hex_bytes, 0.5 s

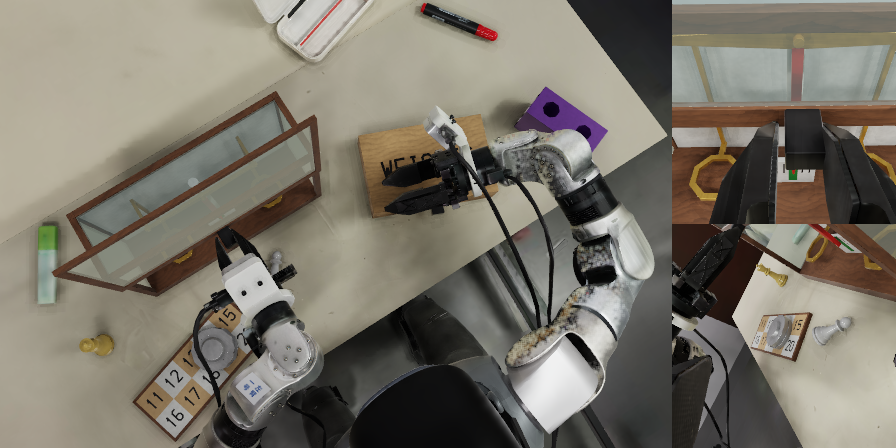R 74 807 184, -95 21 -24, 3 82 57, 78. L -131 779 121, -52 26 82, 85 3 53, 16. Camera 952, 0 98 18, 100 0 0

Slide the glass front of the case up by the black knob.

80080080080080080007186A7FE7EF80A81B7EEFFF
